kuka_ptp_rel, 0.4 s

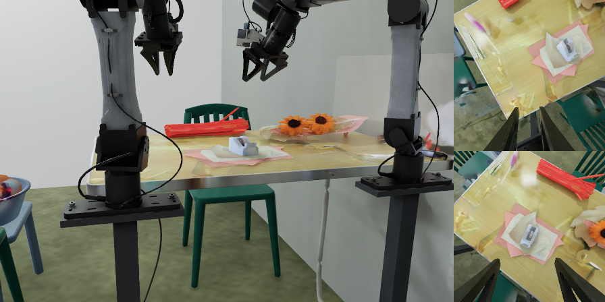R joints 37 93 91 -55 1 2, 330 -63 228, 44 31 -84, 57 -82 0, 84. L joints -20 84 91 -74 3 6, 300 191 244, 35 -18 -92, -45 -89 0, 32. Camera -709 325 262, 94 -28 -22, -28 -96 1

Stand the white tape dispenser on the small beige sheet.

END
